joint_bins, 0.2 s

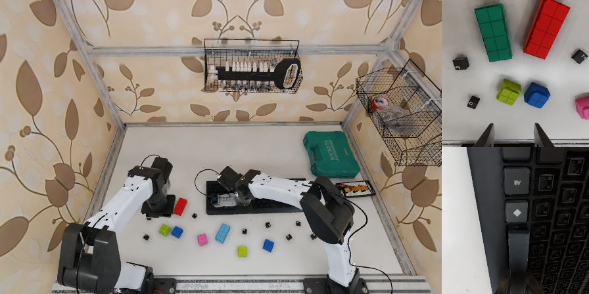R joints 48 118 81 -46 9 -43, 290 -17 28, 21 0 -98, 98 2 21, 14. L joints -11 81 57 -67 0 -11, 218 262 103, -2 0 -100, -1 -100 0, 36. Camera -123 52 905, 63 1 -78, 0 -100 -1

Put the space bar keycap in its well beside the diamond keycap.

128 128 127 128 128 128 21 128 128 128 128 128 128 97
